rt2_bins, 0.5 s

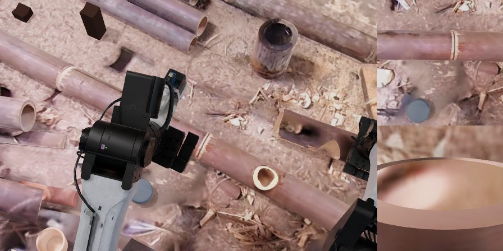R 541 -174 47, 26 4 -97, -96 -9 -26, 95. L 270 208 340, 45 0 -89, 0 -100 1, 95. Camera 35 37 1099, 33 17 -93, 45 -89 0

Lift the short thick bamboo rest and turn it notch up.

0 130 129 118 128 128 128 0 128 128 128 128 128 128 0
